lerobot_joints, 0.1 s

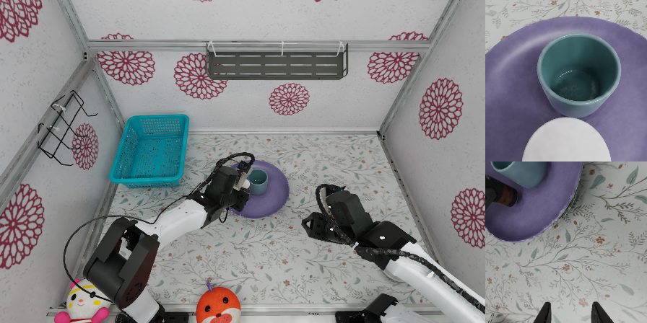R joints 34 59 48 -40 -4 44, 230 -136 171, 51 39 -76, 0 -89 -46, 30. L joints -32 95 57 -2 2 0, 378 53 121, 63 -43 -64, -57 -82 0, 39. Camera -109 53 880, 63 0 -78, 0 -100 0
{"right_j1.pos": 33.9, "right_j2.pos": 58.6, "right_j3.pos": 48.1, "right_j4.pos": -40.0, "right_j5.pos": -3.8, "right_j6.pos": 43.6, "right_grip.pos": 33, "left_j1.pos": -32.5, "left_j2.pos": 95.3, "left_j3.pos": 56.5, "left_j4.pos": -1.9, "left_j5.pos": 2.1, "left_j6.pos": -0.3, "left_grip.pos": 42}

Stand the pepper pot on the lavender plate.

{"right_j1.pos": 33.9, "right_j2.pos": 58.6, "right_j3.pos": 48.1, "right_j4.pos": -40.0, "right_j5.pos": -3.8, "right_j6.pos": 43.6, "right_grip.pos": 33, "left_j1.pos": -32.5, "left_j2.pos": 96.3, "left_j3.pos": 55.4, "left_j4.pos": 0.5, "left_j5.pos": 2.3, "left_j6.pos": 0.2, "left_grip.pos": 31}
